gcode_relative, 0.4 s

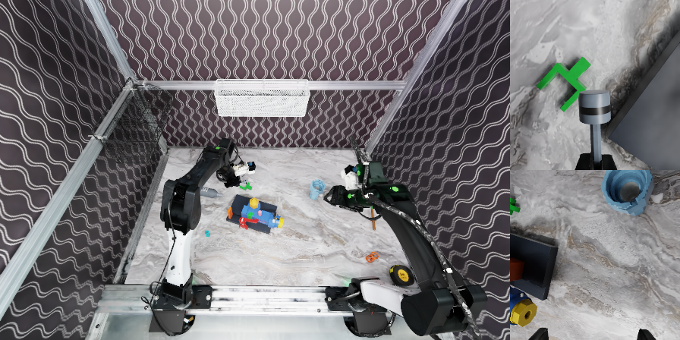R 284 -230 220, 42 32 -85, -6 -92 -38, 55. L 437 136 98, 12 -30 -95, -95 -32 -2, 5. Camera -104 45 890, 62 1 -79, 1 -100 0

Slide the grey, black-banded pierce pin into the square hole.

T1 G91 G1 X0.0 Y0.0 Z0.0 A0.0 B0.0 C0.0 S56.2
T2 G91 G1 X-45.4 Y21.3 Z10.5 A-0.2 B0.0 C-16.4 S0.0
